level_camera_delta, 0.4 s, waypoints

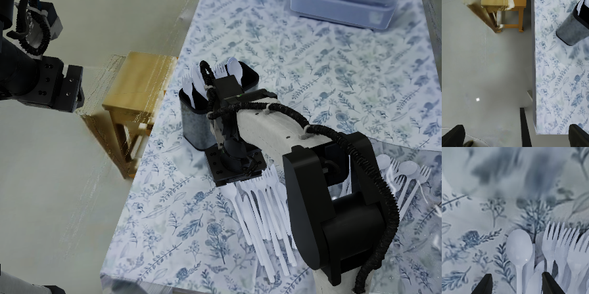R 18 719 501, -11 98 17, 95 5 32, 43. L -265 475 488, 7 88 47, 98 2 -18, 94. Camera 777, 0 78 63, 100 0 0

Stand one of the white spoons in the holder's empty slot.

R499528505497501494501 L500500500
